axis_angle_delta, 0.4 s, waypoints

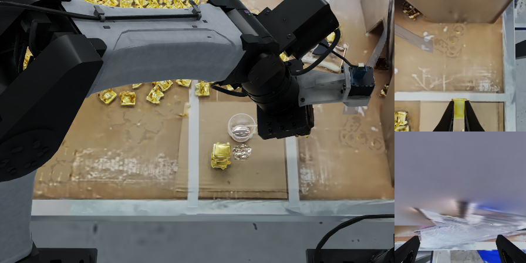R 105 -529 240, 83 -2 -56, -1 -100 4, 94. L 207 -143 68, -3 -47 -88, -100 2 2, 15. Camera -114 0 721, 43 1 -90, 1 -100 -1

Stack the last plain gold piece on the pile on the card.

right position: 0.0 0.0 0.0; rotation: 0.63 -0.63 -0.45 0.1; gripper: 9.5
left position: -2.1 8.6 3.6; rotation: -0.28 -0.27 -0.92 3.0; gripper: 1.0
